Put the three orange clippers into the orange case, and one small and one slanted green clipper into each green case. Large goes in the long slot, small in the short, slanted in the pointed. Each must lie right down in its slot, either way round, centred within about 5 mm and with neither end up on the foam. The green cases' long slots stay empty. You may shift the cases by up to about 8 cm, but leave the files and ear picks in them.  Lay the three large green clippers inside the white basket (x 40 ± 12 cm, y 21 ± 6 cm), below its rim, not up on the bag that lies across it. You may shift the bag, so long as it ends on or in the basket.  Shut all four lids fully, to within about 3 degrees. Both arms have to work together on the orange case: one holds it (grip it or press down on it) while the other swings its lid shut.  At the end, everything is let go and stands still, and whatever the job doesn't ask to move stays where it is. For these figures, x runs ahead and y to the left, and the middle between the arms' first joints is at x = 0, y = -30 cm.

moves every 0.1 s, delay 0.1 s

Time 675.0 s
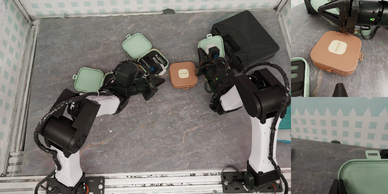C568 R548703382467502594594499533003 L512707349581542540545499411000

R500502500
R500502500
R500502500
R500502500
R500502500
R500502500
R500502500499500500534
R500502500499500500534
R500501500499500500521
hold
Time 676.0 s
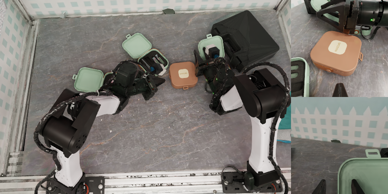C568 R548703382467503594594499533035 L512707349581542540545499411000

R501494497
R502489493
R503483490498500500500
R503473490498500499500
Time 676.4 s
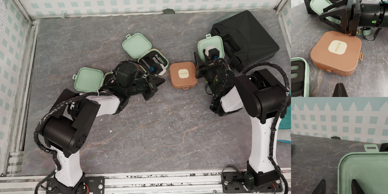C568 R549705380467507594594500533035 L512707349581542540545499411000

R502473494492500497500
R501479498487500495500
R500490500480500493500
R500500500475500492500
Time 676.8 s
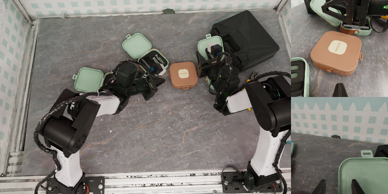C568 R549699378468516593594500533035 L512707349581542540545499411000

R500504501473500491500
R500504500473500491500
R501505497472499490500
R501505495472499490500
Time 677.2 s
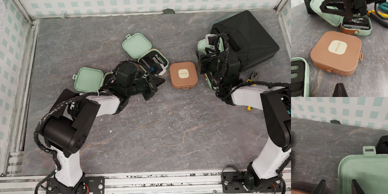C568 R549700379470541586595501533035 L512707349581542540545499411000

R502502493472499490500
R502500492473499490500
R502498491473499490500
R503501490472499490500
